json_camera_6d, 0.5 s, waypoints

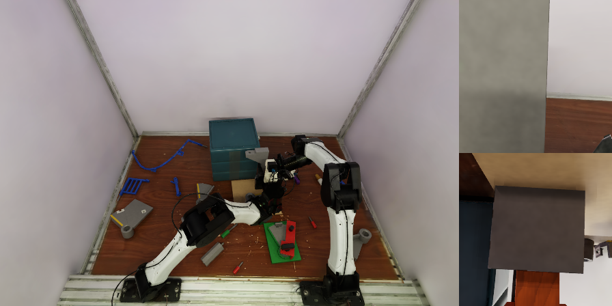R 167 91 956, -83 41 39, 11 79 -60, 30. L 147 55 899, -8 -77 63, 100 -7 4, 35. Camera 874, 0 -64 -77
{"right": {"position": [0.167, 0.091, 0.956], "rotation": [0.551, 0.457, 0.698, 0.106, 0.792, -0.602], "gripper": 0.030}, "left": {"position": [0.147, 0.055, 0.899], "rotation": [-0.010, -0.635, -0.773, 0.997, -0.067, 0.042], "gripper": 0.035}}

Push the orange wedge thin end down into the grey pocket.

{"right": {"position": [0.167, 0.091, 0.960], "rotation": [0.553, 0.457, 0.697, 0.105, 0.791, -0.603], "gripper": 0.000}, "left": {"position": [0.147, 0.052, 0.896], "rotation": [-0.007, -0.634, -0.773, 0.997, -0.064, 0.044], "gripper": 0.036}}
